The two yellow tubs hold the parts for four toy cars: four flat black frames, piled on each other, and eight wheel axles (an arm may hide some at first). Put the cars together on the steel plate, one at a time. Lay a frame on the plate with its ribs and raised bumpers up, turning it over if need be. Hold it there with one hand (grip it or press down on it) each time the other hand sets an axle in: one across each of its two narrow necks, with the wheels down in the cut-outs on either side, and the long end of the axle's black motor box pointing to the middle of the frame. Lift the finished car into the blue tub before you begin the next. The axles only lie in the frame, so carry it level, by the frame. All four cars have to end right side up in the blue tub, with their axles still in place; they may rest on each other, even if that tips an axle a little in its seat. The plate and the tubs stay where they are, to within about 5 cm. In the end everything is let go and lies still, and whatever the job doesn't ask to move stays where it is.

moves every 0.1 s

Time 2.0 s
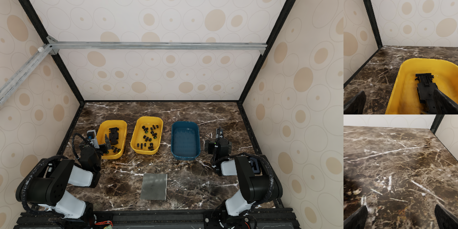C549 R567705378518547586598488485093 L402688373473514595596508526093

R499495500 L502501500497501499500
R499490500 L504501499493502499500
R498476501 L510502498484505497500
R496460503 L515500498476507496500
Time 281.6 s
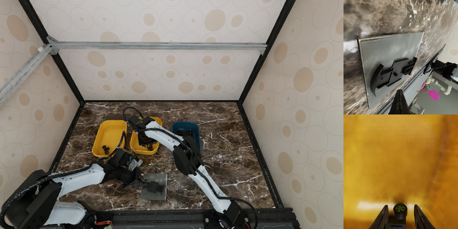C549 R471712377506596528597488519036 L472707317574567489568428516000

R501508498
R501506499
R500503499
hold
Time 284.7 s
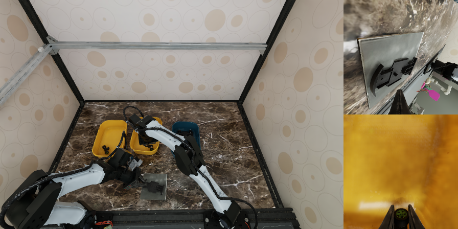C549 R472706377504595530598491518020 L472707317574567489568428516000

R486417502514499514500
R489425495513500512500
R492432490511502511500
R501446477508505509500
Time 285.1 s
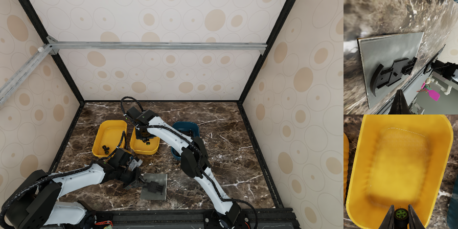C549 R468690375494593537599499517020 L472707317574567489568428516000

R508457466506507507500
R518476450502511505500
R520487441500514505500
R522497435499517505500
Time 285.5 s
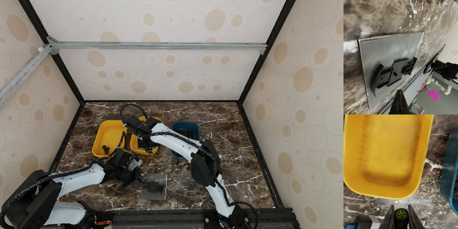C549 R476688357499594533600498508020 L472707317574567489568428516000

R522500434499519506500
R522501437499520506500
R522501440499520506500
R521504444498519506500
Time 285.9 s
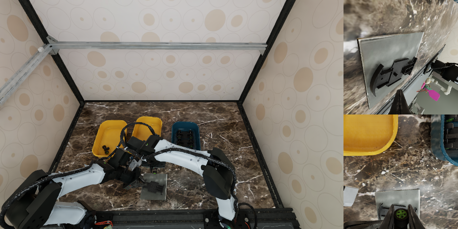C549 R483692337505596528600497494020 L472707317574567489568428516000

R521509445497518506500
R516515456498515506500
R510519467498513506500
R502522482500509506500
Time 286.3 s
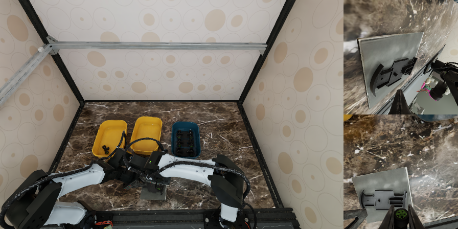C549 R490700321509597523598496479020 L472707317574567489568428516000

R498524492501506506500
R496521497502503505500
R495518499502501504500
R495513499501500503500
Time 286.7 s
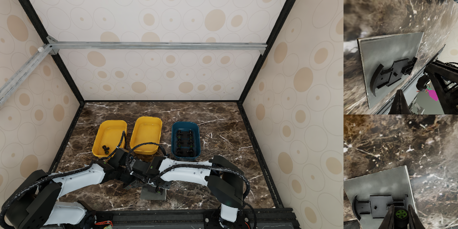C549 R490705320507597523597499474020 L472707317574567489568428516000

R497512498
R499509497
R501507497
R502505497
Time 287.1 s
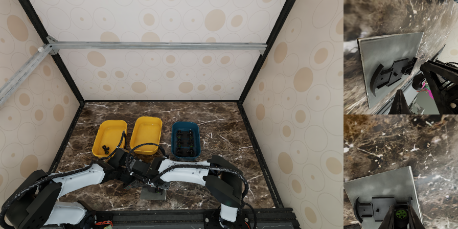C549 R489707320505597524596502474020 L472707317574567489568428516000

R502504497
R503505496
R503504496
R503505496
R503504496
R504504496
R503504496
R504504496
R503504496
R503504496
R503504496
R503504496
R503504496
R503504497
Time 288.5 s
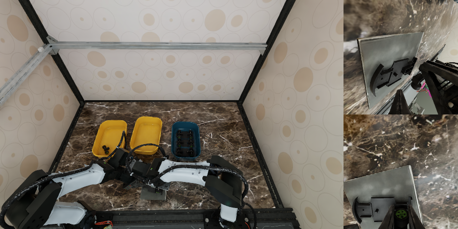C549 R489708320505597524597501474020 L472707317574567489568428516000

R502503498
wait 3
L500502501
L501503501
L501507501
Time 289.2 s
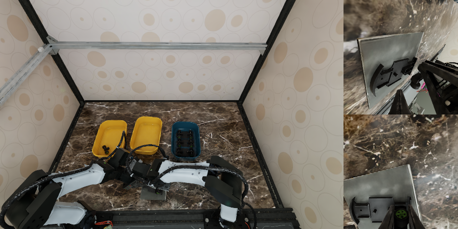C549 R489708319505597524597501474020 L472707317574567489567428516000

L501510502
L500515502
L499518501
L499518499
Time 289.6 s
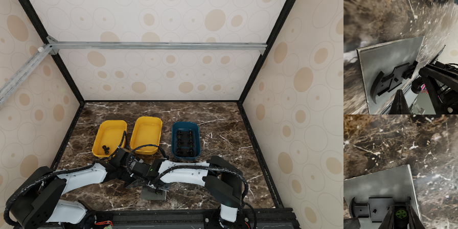C549 R489708319505597524597501474020 L473709318574566490567427515000

R500501501 L498519497
R500503501 L497517497
R500505502499500501500 L497514496
R500507502 L497511496
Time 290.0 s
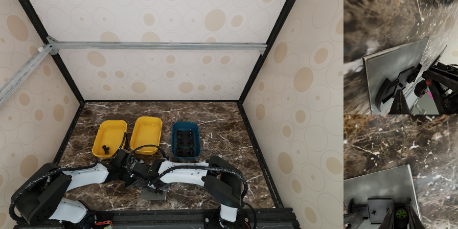C549 R489710319505597524597501474020 L473711318574566490567427515000

R499508503 L497510496
R498508502 L496511495498500502500
R498507502 L494513494498500503500
R499505502 L493514493497500504500
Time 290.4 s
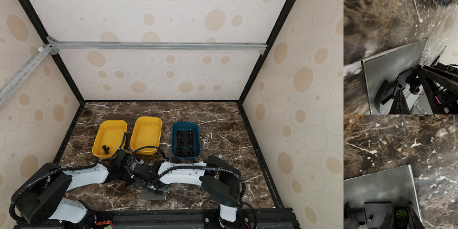C549 R489712319505597523597501475020 L473711319574566490567427514000

R499503503 L491516492497499505500
R499501502 L490517492497499506500
R499500502 L490517492496499506500
L491516493497499506500
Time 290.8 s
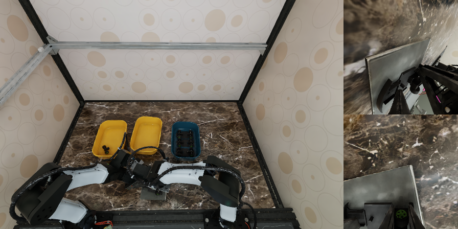C549 R489713319505597523597501475020 L473712318574566490567427515000

R500500502 L491516493497499505500
L492515493497499505500
L492515493497499505500
L492514494497499505500
L492514494497499505500
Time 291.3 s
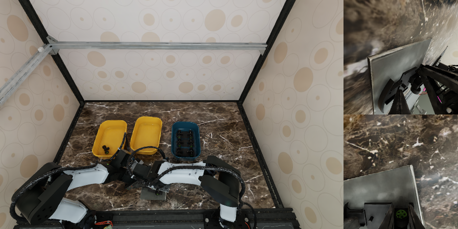C549 R489713319504597523597501475020 L473712318574567490567428515000

L492514494497499505500
L492514494497499505500
L492514494497499505500
L493512494498499504500
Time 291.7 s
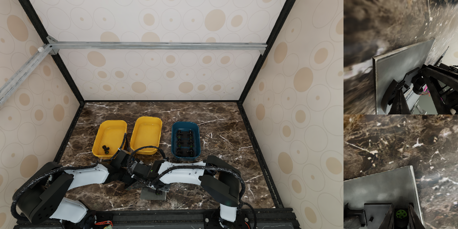C549 R489713319504597523597501475020 L472713318573567490568428516000

L494510495498500504500
L494510495498500504500
L494510495498499504500
L493510496498499505500
R500499501 L492511497498498506500
R501499502 L492511497498498506500
R501499503 L492511497498498506500
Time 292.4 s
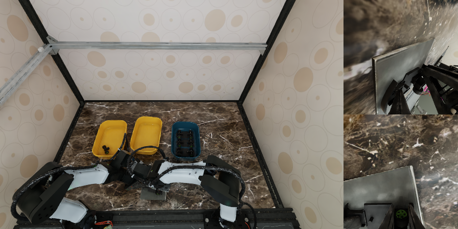C549 R489713319504597523597501475020 L473713318573567490568428515000

R501498503 L492511496498499506500
R501498503 L492511496497499505500
R501498503 L492511496497499505500
R501498503 L492511496497498506500
R501498503 L492511496498498506500
R501498503 L492511496498498506500
R501498503 L492511496497498506500
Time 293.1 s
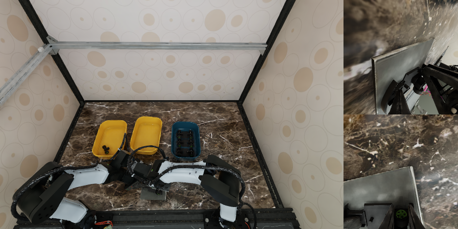C549 R489713320504597522597501475020 L473713318574567490568428515000

R501498502 L492511496497498506500
R500498501 L492511496497498506500
L492511496497498506500
L492511496497498506500
L492511496497498506500
L493510496497499505500
L493510496497499505500
L493510496497499505500
L493510496497499505500
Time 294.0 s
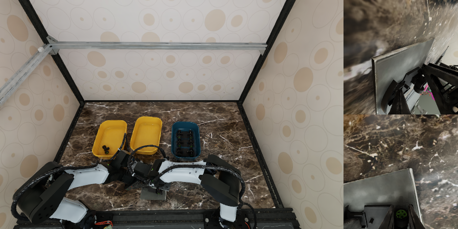C549 R489713320504597522597501475020 L473713318574567490568428515000

R499498501 L493510496497499505500
R499498501 L493510496497499505500
L493510496497499505500
R498499500 L493510496497499505500
R498499500 L493510496497499505500
R498499500 L493510496497499505500
L493510496497499505500
L493510496497499505500
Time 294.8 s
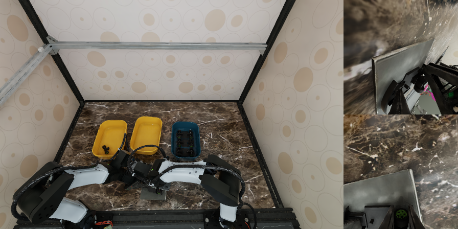C549 R489713321504597523597501475020 L473713318574567490568428515000

R499499500499500501514 L493510496497499505500
R500499499499500500510 L493510496497499505500
R500500499499500500506 L493510496497499505500
L493510496497499505500
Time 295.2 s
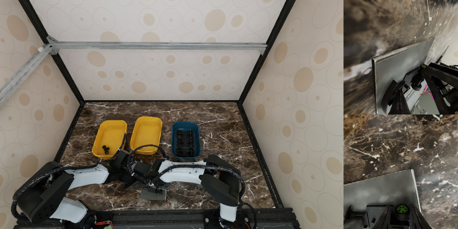C549 R489712321504597523597502475031 L473713318574567490568428515000

L493510496497499505500
L493510496497499505500
L493510496497499505500
L493510496497499505500
R500499498 L493510496498499505500
R500498498 L493510496498499505500
R500494499 L494508497498499504500
R500492499 L496505498499499503500
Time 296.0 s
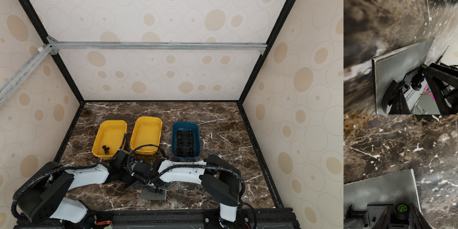C549 R489712321504597523597502475031 L473713318574567490568428515000

R500486498 L498501499500499501500
R501482498 L500497501501500500500
R502474498 L502491503503500498500
R502467498 L503485505506500496500
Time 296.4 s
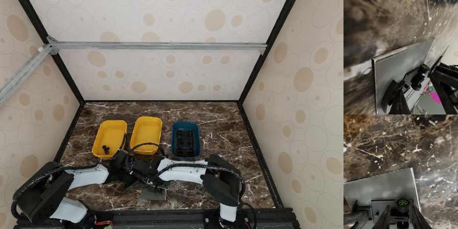C549 R488708321506597523597500475031 L472713318573567490568428515000

R502461498500498504500 L504480506507500496500
R501459497499497506500 L505475506508500494500
R499464497499491514500 L505470506507501493500
R494468498498487521500 L504467506506501493500
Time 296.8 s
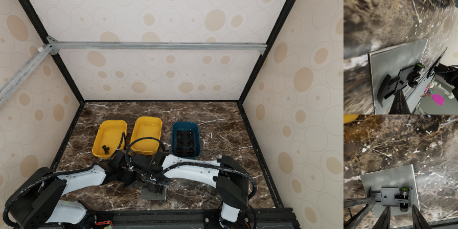C549 R488697321497597523597508479031 L472710318573568494568428513000

R488476498497479531495 L500463508504500496514
R480483498497473539495 L497458512504499497505
R471487498498468545493 L486455523505494503500
R463485498499465550493 L475457529504490510500
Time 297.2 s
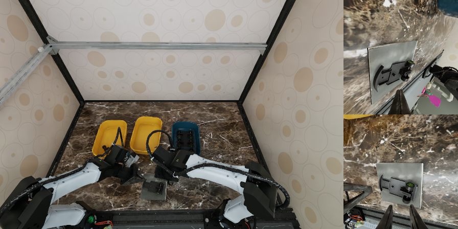C549 R489694321464592513593537495023 L468702322571570498570430516001

R459485498501467548493 L462466536502484519509
R460485497503469545493 L453474540500481525510
R464493496505475537493 L443480544498479532513
R470501496505480531493 L436485547496479537507
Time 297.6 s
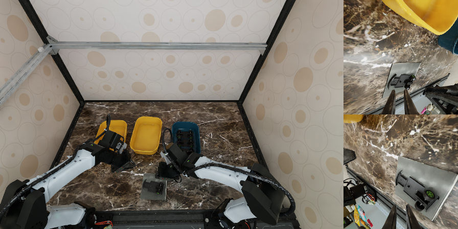C549 R484696322437577501577563510015 L456694334554584510579446530013

R476512497505486522494 L432486549494481540510
R482520499504490516495 L429485548494482542507
R485515500505493513495 L430484545493486541510
R487510502505495512495 L432483541493488540507
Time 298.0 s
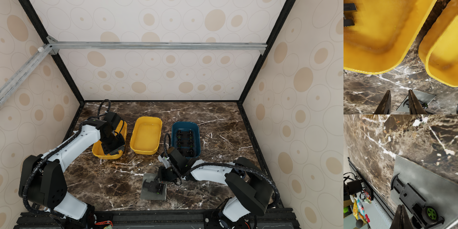C549 R481706320429570494569571516001 L435691354509599509586488550027

R488502502505496511500 L436490535493490536508
R489499502504496510500 L439496530493492534505
R491496501504496508500 L451510518495494526500
R493495499503497507500 L461519511497496519500
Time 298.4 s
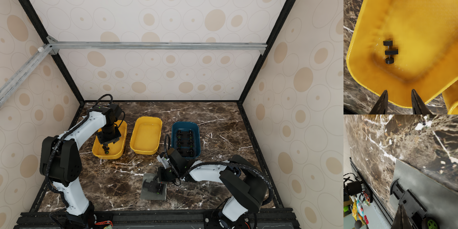C549 R479708321427568495566573518000 L419695364477597500581519556033

R495495498502497506506 L475521504500498511500
R496496498502497506500 L484521503502499506500
R496496498502497506500 L491515505503500503500
R496496497502497506500 L495509508504500501500
